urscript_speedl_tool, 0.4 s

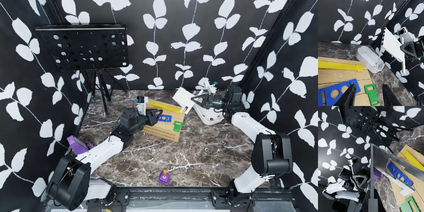R 182 580 516, -97 5 23, 15 89 44, 4. L -1 623 470, 74 14 66, 60 -57 -55, 40. Camera 871, 1 78 63, 100 -1 0

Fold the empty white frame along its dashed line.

speedl(in_tool([0.000, 0.018, -0.015, -0.15, 0.04, -0.95]), a=5) # right
rq_move(255) # right
speedl(in_tool([-0.021, -0.092, -0.013, -0.30, -0.62, 0.62]), a=5) # left
rq_move(111) # left
